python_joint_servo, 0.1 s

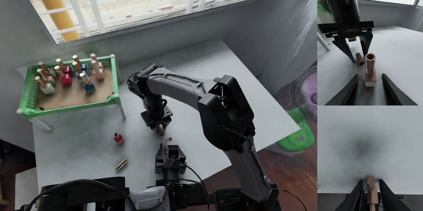R joints 43 135 109 -81 -6 18, 264 -37 15, -31 -12 -94, 39 -92 -1, 37. L joints -86 126 63 -4 -72 -67, 189 -69 22, 96 -7 -28, -7 -100 0, 53. Camera 32 -2 622, 48 -6 -87, -7 -100 3
right.servo_j([0.743, 2.365, 1.903, -1.418, -0.104, 0.317])
right.gripper.move(0.037)
left.servo_j([-1.504, 2.203, 1.102, -0.071, -1.249, -1.170])
left.gripper.move(0.053)

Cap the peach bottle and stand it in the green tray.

right.servo_j([0.742, 2.364, 1.896, -1.392, -0.104, 0.318])
right.gripper.move(0.033)
left.gripper.move(0.050)
